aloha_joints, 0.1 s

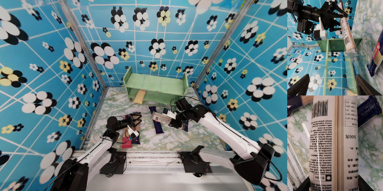R joints 31 73 65 -63 -14 -32, 210 -132 175, 13 36 -92, 90 -42 -4, 63. L joints -16 56 12 45 55 91, 213 98 218, 33 -95 0, 3 0 -100, 78. Camera -45 66 794, 64 1 -77, 0 -100 -1
[-0.276, 0.972, 0.208, 0.792, 0.960, 1.586, 0.83, 0.540, 1.276, 1.135, -1.103, -0.244, -0.552, 0.67]

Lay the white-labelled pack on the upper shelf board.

[-0.299, 0.923, 0.208, 0.727, 1.051, 1.569, 0.83, 0.507, 1.371, 1.322, -1.231, -0.443, -0.957, 0.45]
